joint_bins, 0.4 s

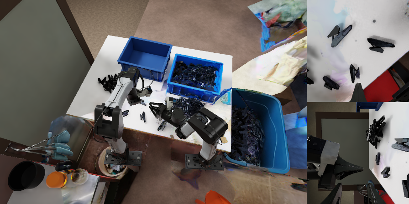R joints 43 105 22 81 -14 90, 276 85 129, 54 84 -2, -3 -1 -100, 39. L joints -8 97 79 -74 0 56, 294 186 118, -2 -1 -100, -90 -44 2, 0. Camera -133 43 959, 46 3 -89, 5 -100 -1

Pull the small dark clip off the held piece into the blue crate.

129 130 132 126 129 128 105 121 134 140 122 128 121 0
